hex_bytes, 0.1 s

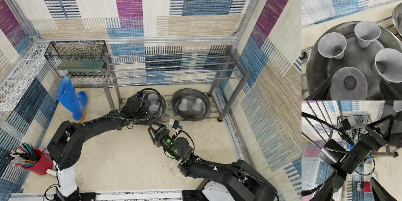R -9 667 380, -69 -6 72, -5 100 4, 61. L -69 760 552, 27 64 72, 94 0 -35, 80. Camera 885, -1 78 63, 100 1 0

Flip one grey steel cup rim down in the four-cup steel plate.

80080080080080080059B8057FD8147FD8097FA241
